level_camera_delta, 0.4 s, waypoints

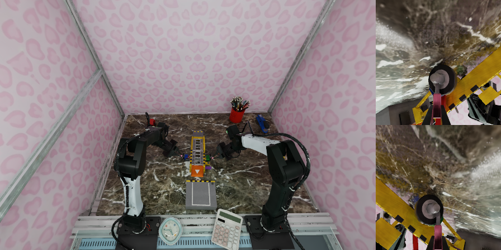R 142 817 453, -66 75 -3, 45 37 -81, 8. L -61 817 471, 66 74 -10, 54 -38 75, 8. Camera 876, -1 76 65, 100 2 0

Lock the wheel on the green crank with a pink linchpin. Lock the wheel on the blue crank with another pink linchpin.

R500492494501501501492 L498506504499501499498
